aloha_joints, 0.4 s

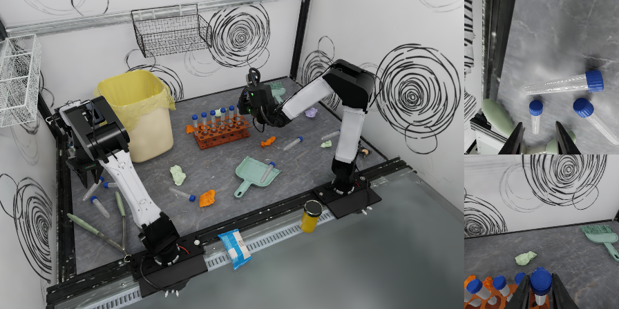R joints 36 97 45 35 41 16, 422 -136 171, 97 -11 -22, -13 -99 -8, 20. L joints 21 122 96 -74 -15 -7, 326 472 61, -25 19 -95, 39 -88 -28, 31. Camera -439 297 792, 66 -29 -69, -40 -92 0
[0.360, 2.133, 1.673, -1.295, -0.269, -0.116, 0.33, 0.625, 1.686, 0.782, 0.608, 0.714, 0.277, 0.21]

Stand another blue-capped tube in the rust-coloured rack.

[0.361, 2.137, 1.654, -1.365, -0.281, -0.117, 0.32, 0.625, 1.678, 0.788, 0.601, 0.709, 0.278, 0.07]
